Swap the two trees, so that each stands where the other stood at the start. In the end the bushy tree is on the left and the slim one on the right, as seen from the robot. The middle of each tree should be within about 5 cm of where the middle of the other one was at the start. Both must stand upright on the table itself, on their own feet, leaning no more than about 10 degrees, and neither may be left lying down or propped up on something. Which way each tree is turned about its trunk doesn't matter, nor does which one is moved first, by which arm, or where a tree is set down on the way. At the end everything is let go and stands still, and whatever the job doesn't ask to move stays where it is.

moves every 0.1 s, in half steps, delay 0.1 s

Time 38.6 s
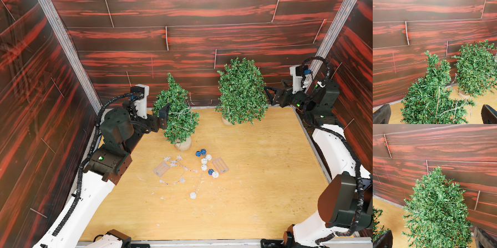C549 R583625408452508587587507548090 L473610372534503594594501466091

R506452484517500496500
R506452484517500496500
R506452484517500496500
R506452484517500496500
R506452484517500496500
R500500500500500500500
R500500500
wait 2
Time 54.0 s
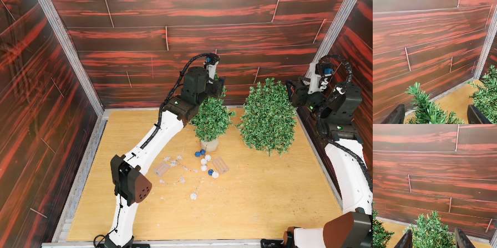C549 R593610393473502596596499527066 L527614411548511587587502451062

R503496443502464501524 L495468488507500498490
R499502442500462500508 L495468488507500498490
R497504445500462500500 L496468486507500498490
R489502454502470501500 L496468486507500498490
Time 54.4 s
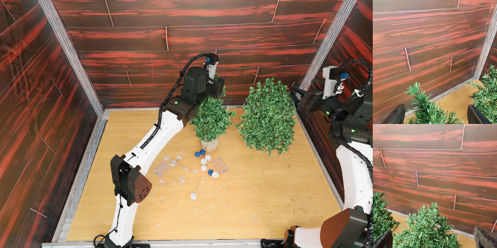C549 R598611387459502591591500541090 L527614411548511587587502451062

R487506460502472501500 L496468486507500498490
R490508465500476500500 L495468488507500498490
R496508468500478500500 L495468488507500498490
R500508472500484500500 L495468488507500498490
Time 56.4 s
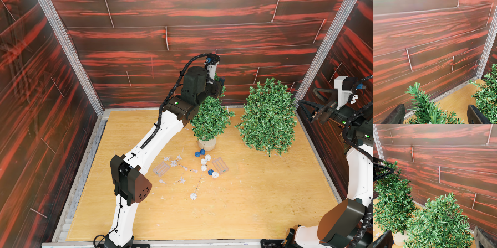C549 R599615379439501579579501561090 L526614411547512587588505452062

R498498493 L498472490504500493490
R497496495 L501472490504502493490
R498496496 L501472490504502493490
R498496496 L501472490504502493490
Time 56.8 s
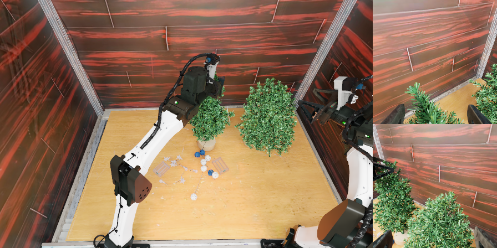C549 R599615379439502579579502561090 L526614411547512587588505452062

R489500507 L501474490504502493490
R480504517 L501474490502502491490
R470510532 L501474490504502493490
R462516546 L501474490504502493490
R462524554 L501474490504502493490
R468528560 L501474490504502493490
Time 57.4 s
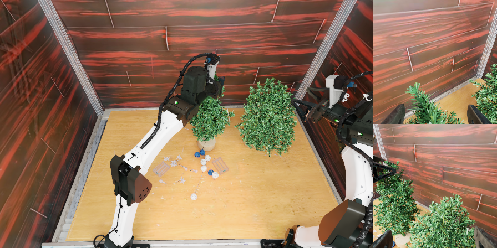C549 R593616383437502578578501563090 L526614411547512587588505452062

R483522546502508501500 L501474490504502493490
R488520539503508500500 L501474490504502493490
R490518534503506500500 L499476492504500493490
R486518535 L499482494502500494490
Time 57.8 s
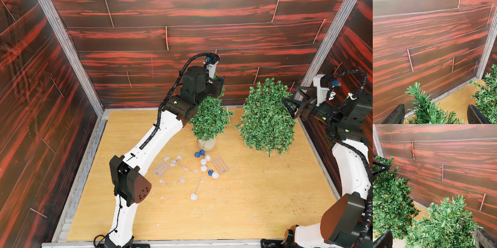C549 R589620389438502579579501562090 L526612411547511588588505452062

R489520532 L501488498
R490520528 L502494501
R492516522 L502494501
R490516521 L502494501
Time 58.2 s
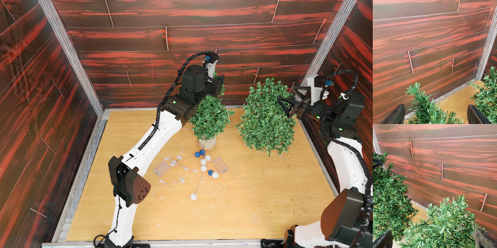C549 R587623391439503579579501561090 L525611410547510588588505452062

R490516521 L502494501
R489518522 L502494501
R492514519 L502494501
R496510515 L502496501
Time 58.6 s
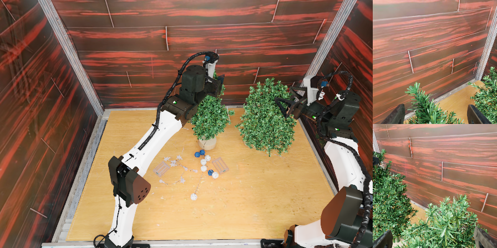C549 R586625393439503579579501561090 L525611410547510588588504452062

R498506512 L502494501
R497504510 L502494501
R498506509 L502494501
R498506509 L502494501
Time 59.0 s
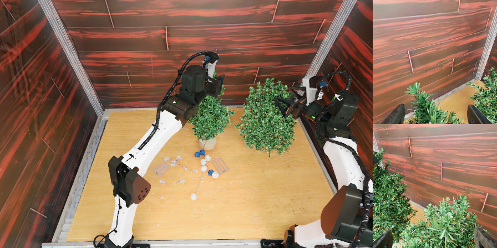C549 R586624393439503579579501561090 L525611410547510588588504452062

R497506510 L502496501
R497506510 L502496501
R498506509
R498506509
R497506510
R497506510
R498506509
R497506510
R498506509
R497506510 L502502504
R497506510 L500502503
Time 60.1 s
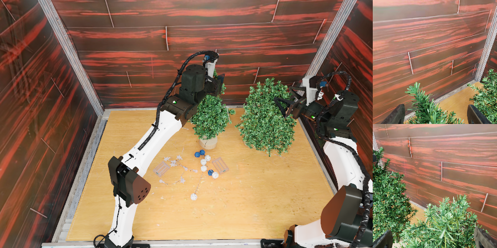C549 R586624393439503579579501561090 L525610410547509588588503452062

R497506510 L500504503
R497506510 L502508504
R497506510 L502508504
R498506509 L502508504
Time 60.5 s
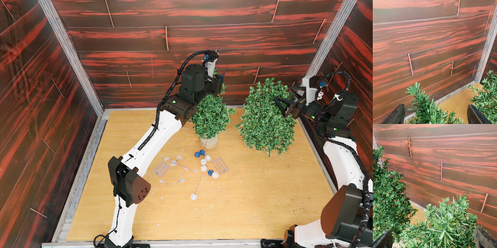C549 R586625394439502579579500561090 L525609410547508588588503452062

R499504504 L502508504
L502510504
L502512504
L502512504
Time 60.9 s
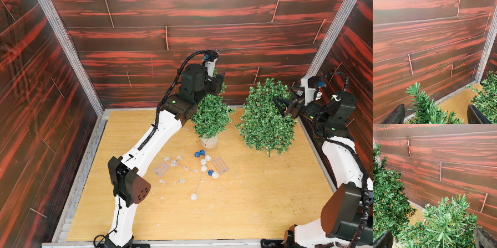C549 R586625395440502580580500560090 L525609410547508588588503452062

L502512504
L502512504
R499504502 L502512504
R498506506 L502512504
R498510509 L502512504
R498512512 L502512504
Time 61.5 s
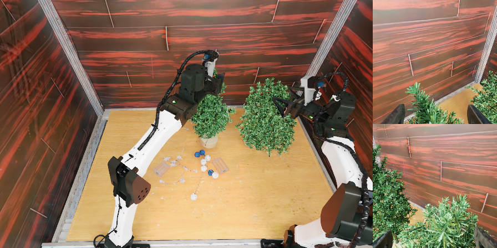C549 R586626395439502579579501561090 L525609410547508588588503452062

R501510508 L502512504
R502504504 L502512504
L502512504
L502512504
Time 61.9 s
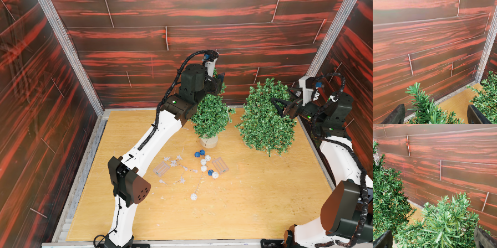C549 R586627396439502579579501561090 L525609410547508588588503452062

L502512504
L502512504
L502510504
L502510504
L502510504
L503510503
L503510503
L503510503
L502510504
R502500501500500500460 L502510504
R502500501500500500460 L502510504
R502500501500502500460 L503510503
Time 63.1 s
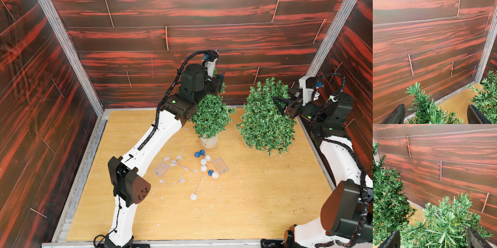C549 R586627396439502580580501561072 L525609410547508588588503452062

R500500500500500500460 L503510503
R500500500500500500460 L503510503
L502510504
L502510504
L503510503
L503510503
L503510503
L502510504
L503510503
L503510503
L502510504
L503508503
L503508503
L503508503
L503508503
L503508503
R500488500 L503508503
R500476500503500500490 L500508503
R501458498504500498490 L503508503
R501438498507502498490 L502508501
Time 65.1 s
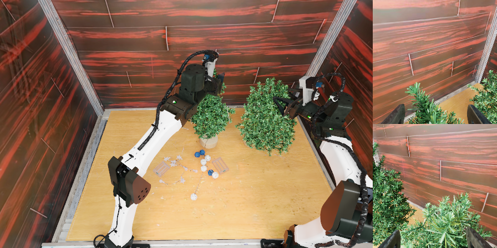C549 R586627397440503580580502560072 L525610410547508588588503452062

R505424488508506496490 L502504501
R509412476514512496490 L502504501
R516418462515518494490
R521420447518524494490
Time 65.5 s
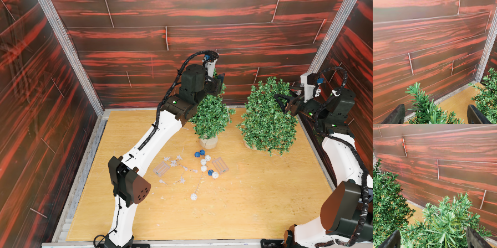C549 R587625397443506582582506557072 L525610410547509588588503452062

R523422436522528492490
R527434434521530494490
R529448441518532494490
R532456446517532496490
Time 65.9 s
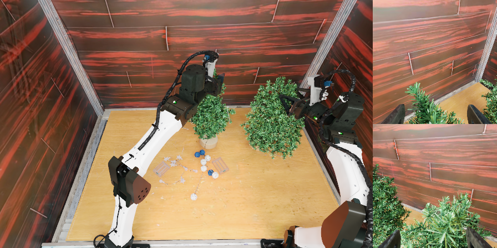C549 R590621389455504589589503545072 L525610410547509588588503452062

R532456446515534494490
R533452444517534496490
R532448443518534494490
R530446442519534493490
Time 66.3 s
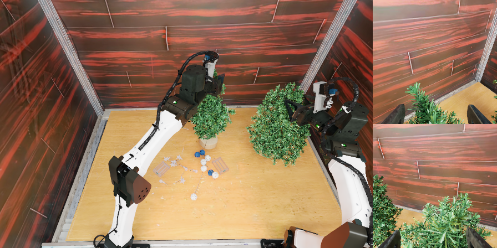C549 R594622382469505595595503531072 L526610411547509588588503452062

R529448443518534494490 L511496496501502498490
R528450445518534494490 L524494494503504497490
R526450444518534494490 L542492488505506494490
R523452444518534494490 L554486482508506494490
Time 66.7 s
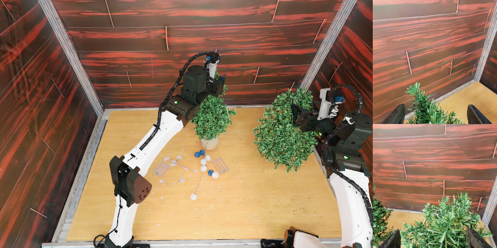C549 R599622375485505599599502515072 L529612410549510587587503451062

R519450443518532494490 L557480475509506492490
R516450443519532495490 L556474471509506492490
R513450456519524495490 L532472480509504492490
R515450458519522495490 L520482485506502492490
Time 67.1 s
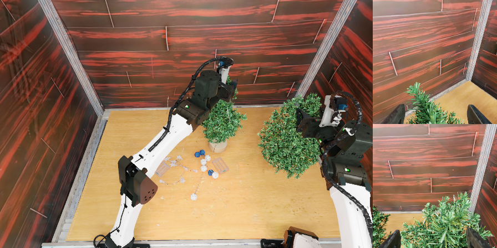C549 R601622369500505600600501500072 L540613405553508584584503446062

R515450460518522497490 L516492487505500494490
R512450461518520494490 L512500492504498495490
R509446458519520495490 L511512493
R509444458519520495490 L508514494
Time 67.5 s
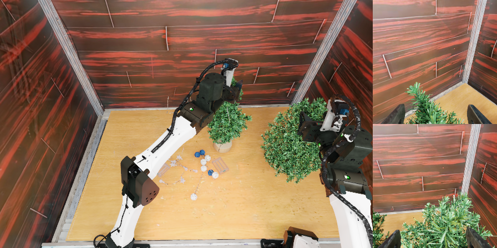C549 R603623365510506599599501490072 L543614404553506584584503447062

R509446461519518495490 L502510494
R508446465519514495490 L499512494
R509448468519514495490 L497518495
R506450471519512495490 L497524495
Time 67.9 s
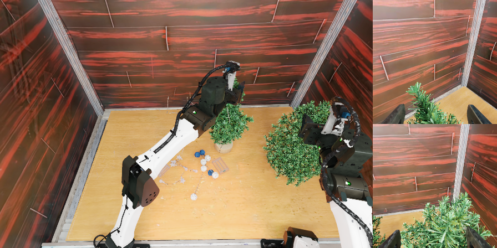C549 R604623362517506598599500483072 L544614404553501585585501447062

R504448470519510495490 L497530495495500503490
R503446471519510495490 L497534495493500505490
R502444476521506497490 L497534495492500506490
R500444479521504497490 L498534496491500508490
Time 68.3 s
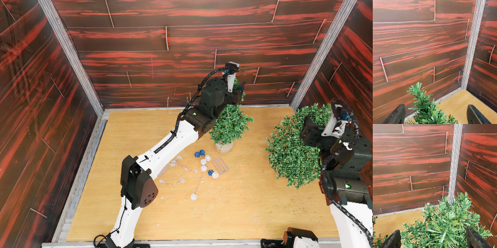C549 R605623361521507598598500479072 L544614403553498585585500447061

R500444482521502497490 L497534497489500509490
R498444483522502495490 L497534497489500509490
R497444482522500495490 L497534497489500509490
R497442482522500495490 L497534497489500509490
